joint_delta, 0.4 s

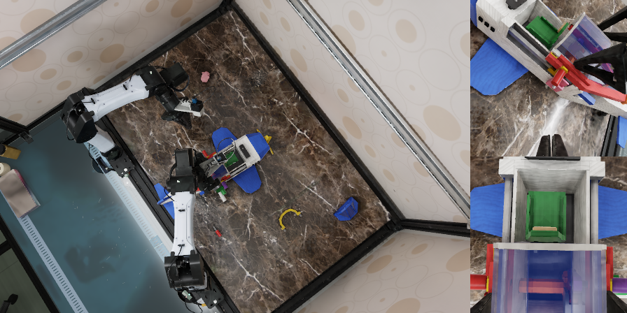R joints 60 106 85 -52 26 57, 272 3 136, 49 -2 -87, -5 -100 -1, 81. L joints -1 93 74 -67 47 48, 297 176 186, 2 -74 -67, -79 -43 44, 2. Camera 262 -157 1346, 9 12 -99, 81 -59 0

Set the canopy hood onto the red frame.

R515491488494503521494 L500500500500500500499
